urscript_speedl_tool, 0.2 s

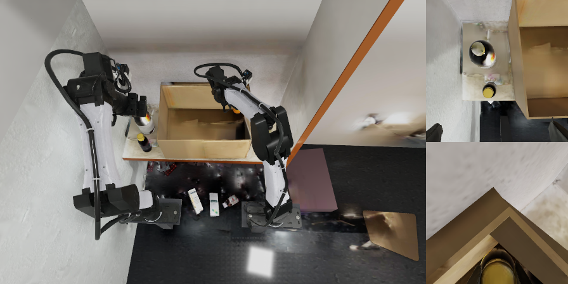R 107 773 616, 44 73 52, 73 4 -68, 26. L -271 595 433, 1 89 46, 100 1 -5, 92. Camera 1269, -1 89 46, 100 1 0

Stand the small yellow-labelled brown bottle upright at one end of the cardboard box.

speedl(in_tool([-0.001, 0.001, 0.002, -0.02, -0.02, 0.01]), a=5) # right
rq_move(255) # right
speedl(in_tool([0.000, 0.000, 0.000, 0.00, 0.00, 0.00]), a=5) # left
rq_move(0) # left
